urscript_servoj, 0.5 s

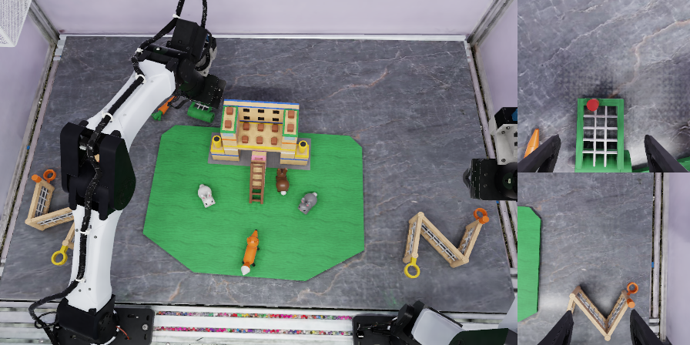R joints -28 75 73 -67 -11 -27, 267 -410 198, 41 0 -91, 0 -100 0, 52. L joints -18 139 122 -51 0 1, 535 135 51, 36 -12 -93, -31 -95 0, 79. Camera -1 -28 863, 38 3 -93, 3 -100 -2
servoj([-0.4970, 1.3080, 1.2802, -1.1682, -0.1924, -0.4773]) # right
rq_move(111) # right
servoj([-0.3160, 2.4177, 2.1326, -0.8896, 0.0020, 0.0132]) # left
rq_move(35) # left

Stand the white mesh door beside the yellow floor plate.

rq_move(108) # right
servoj([-0.3142, 2.4647, 2.1084, -0.8231, 0.0027, 0.0160]) # left
rq_move(32) # left
